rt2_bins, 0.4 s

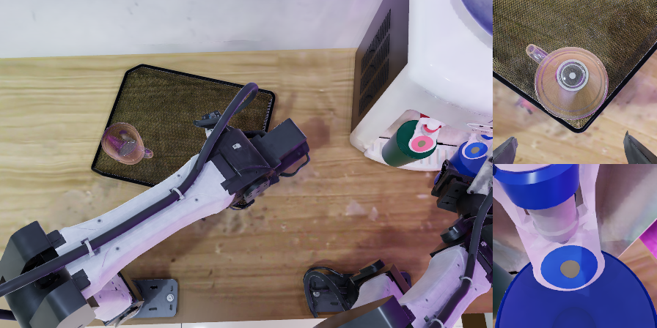R 212 -422 111, 80 -29 -53, -33 -94 2, 68. L 206 14 120, 24 11 -96, 37 -93 -1, 91. Camera 32 -7 808, 28 -1 -96, -3 -100 0

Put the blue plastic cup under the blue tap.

0 134 130 123 130 115 130 180 128 128 128 128 128 128 1
